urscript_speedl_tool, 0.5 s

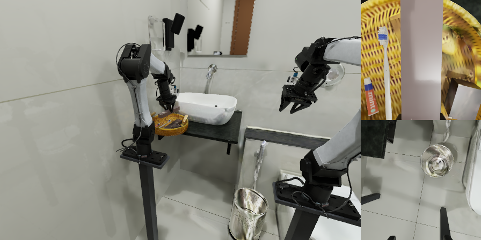R 426 204 613, -6 90 43, 96 17 -22, 39. L -65 305 905, 15 95 27, 86 1 -51, 27. Camera 429, 0 38 93, 100 0 0

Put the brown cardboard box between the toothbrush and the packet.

speedl(in_tool([0.000, 0.000, 0.000, 0.00, 0.00, 0.00]), a=5) # right
rq_move(147) # right
speedl(in_tool([-0.027, -0.052, 0.072, 0.01, -0.01, -0.08]), a=5) # left
rq_move(186) # left
